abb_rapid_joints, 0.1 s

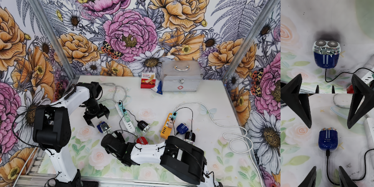R joints 71 123 73 13 25 18, 245 189 61, 63 54 -55, 65 -76 0, 39. L joints -5 111 84 -71 9 -45, 320 249 79, -16 -13 -98, 65 -76 0, 81. Camera -72 -7 836, 62 4 -78, 6 -100 -1
T_ROB_R: MoveAbsJ [71.2,123.4,72.9,12.9,24.7,17.9], vmax, fine, tool0;
T_ROB_R: g_MoveTo 38.6;
T_ROB_L: MoveAbsJ [-5.2,110.9,84.0,-71.3,8.8,-44.7], vmax, fine, tool0;
T_ROB_L: g_MoveTo 80.8;

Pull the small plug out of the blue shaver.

T_ROB_R: MoveAbsJ [70.0,130.0,78.1,14.4,24.4,17.5], vmax, fine, tool0;
T_ROB_R: g_MoveTo 32.5;
T_ROB_L: MoveAbsJ [-5.9,111.7,78.4,-65.0,8.8,-44.4], vmax, fine, tool0;
T_ROB_L: g_MoveTo 80.7;
